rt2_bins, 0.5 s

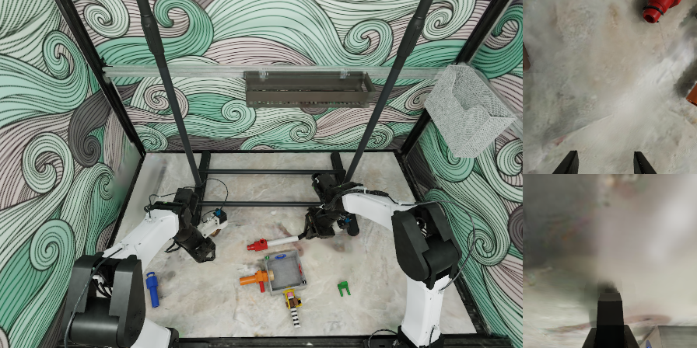R 341 -96 33, -6 37 -93, -98 -20 -1, 14. L 262 228 76, -1 -30 -95, -68 -70 23, 40. Camera -52 74 844, 63 -1 -78, -1 -100 1

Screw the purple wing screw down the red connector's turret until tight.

0 128 128 128 128 128 128 255 108 177 127 150 159 187 169
